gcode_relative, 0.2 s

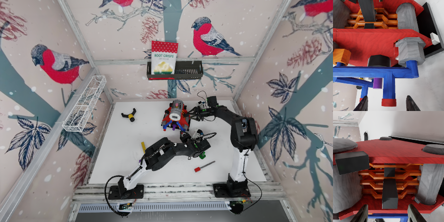R 467 -110 136, 23 84 -50, -12 -48 -87, 46. L 344 -54 79, 90 32 -28, -10 -48 -87, 43. Camera -124 54 897, 64 1 -77, -1 -100 -2

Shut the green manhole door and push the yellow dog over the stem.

T1 G91 G1 X0.0 Y0.0 Z0.0 A0.0 B0.0 C0.0 S47.2
T2 G91 G1 X-15.5 Y-4.8 Z22.9 A-6.1 B0.1 C-2.6 S43.9
